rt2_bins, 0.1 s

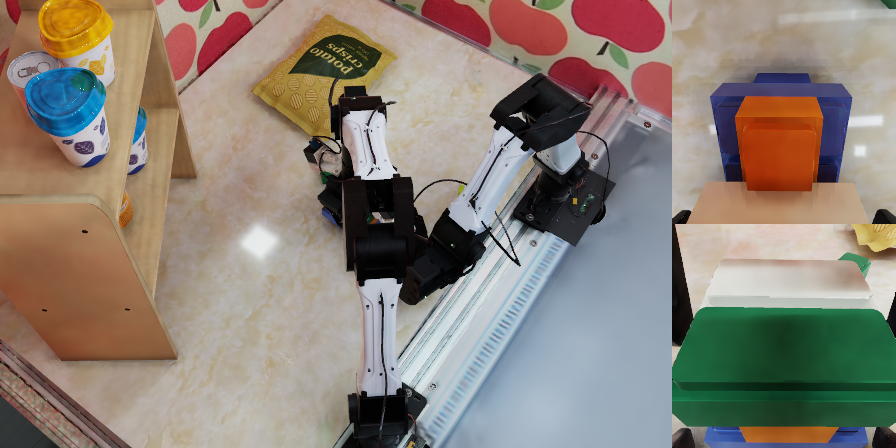R 220 0 23, 92 -8 -39, -8 -100 2, 91. L 263 -7 70, -3 2 -100, -8 -100 -2, 92. Camera -135 607 1170, 31 -43 -85, -80 -59 1

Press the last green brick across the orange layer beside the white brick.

0 128 128 129 128 128 128 2 128 128 131 128 128 128 0
